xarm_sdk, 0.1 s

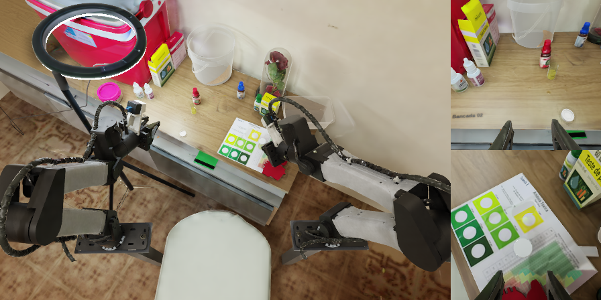R 259 -154 67, 57 33 -75, 51 -86 0, 43. L 334 215 95, 82 -43 -38, -46 -89 1, 39. Camera -147 -20 827, 46 1 -89, -1 -100 -1
right.set_servo_cartesian([259.3, -154.0, 67.4, -179.9, -41.1, 30.4])
right.set_gripper_position(393)
left.set_servo_cartesian([333.8, 214.8, 94.8, 178.8, -67.9, -26.5])
left.set_gripper_position(359)

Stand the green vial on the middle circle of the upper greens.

right.set_servo_cartesian([266.3, -147.1, 76.9, -179.8, -42.5, 30.7])
right.set_gripper_position(397)
left.set_servo_cartesian([333.8, 214.8, 94.9, 178.8, -67.9, -26.5])
left.set_gripper_position(349)
